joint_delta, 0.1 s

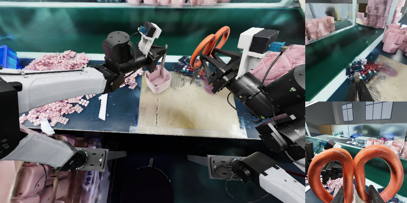R joints 27 50 30 19 -10 2, 293 -128 295, 80 60 -2, 60 -80 -5, 37. L joints -32 101 54 35 21 3, 400 -9 198, 59 -79 -20, -80 -60 2, 8. Camera 48 3 565, 36 5 -93, 5 -100 -3

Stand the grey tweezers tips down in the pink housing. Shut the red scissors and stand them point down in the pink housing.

R500500500500500500463 L496572453635494499492
